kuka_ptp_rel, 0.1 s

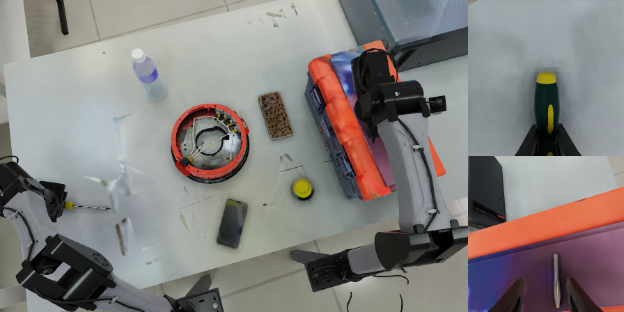R joints -8 99 103 -82 37 92, 328 -373 244, 7 -61 -79, -96 16 -22, 46. L joints 34 130 102 -53 -6 -34, 379 511 17, 6 18 -98, 93 -37 -1, 19. Camera 153 49 949, 24 -7 -97, -26 -97 0

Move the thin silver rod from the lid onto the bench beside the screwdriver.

R: PTP_REL {A1 -0.18, A2 0.73, A3 -0.21, A4 -0.25, A5 -0.30, A6 -0.24}
R: GRIP(46.1)
L: PTP_REL {A1 -0.97, A2 -2.77, A3 -3.12, A4 0.82, A5 -0.01, A6 0.83}
L: GRIP(0.0)
